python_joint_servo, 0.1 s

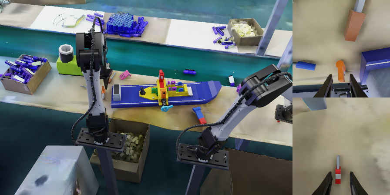R joints -62 114 74 -34 -22 -53, 249 -560 25, 45 -5 -89, -12 -99 -1, 34. L joints 15 111 76 -72 0 13, 273 294 39, -27 -6 -96, 4 -100 5, 33. Camera -579 -89 970, 66 12 -74, 19 -98 0
right.servo_j([-1.090, 1.993, 1.297, -0.601, -0.391, -0.918])
right.gripper.move(0.034)
left.servo_j([0.260, 1.939, 1.335, -1.248, -0.006, 0.222])
left.gripper.move(0.033)

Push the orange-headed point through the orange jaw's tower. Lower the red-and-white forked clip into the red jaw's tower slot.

right.servo_j([-1.083, 1.999, 1.282, -0.597, -0.367, -0.909])
right.gripper.move(0.035)
left.servo_j([0.255, 1.938, 1.319, -1.227, -0.008, 0.226])
